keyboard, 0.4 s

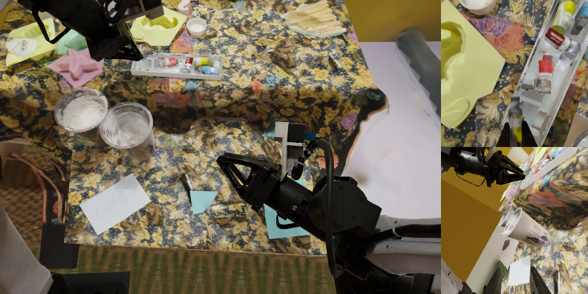R 20 423 154, -83 4 56, 35 82 45, 26. L -158 402 367, 41 90 18, 39 1 -92, 10. Camera 562, 2 92 39, 100 -2 0

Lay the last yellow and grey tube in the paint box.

L> a1 f13 s1 i1 q1 l2 x4
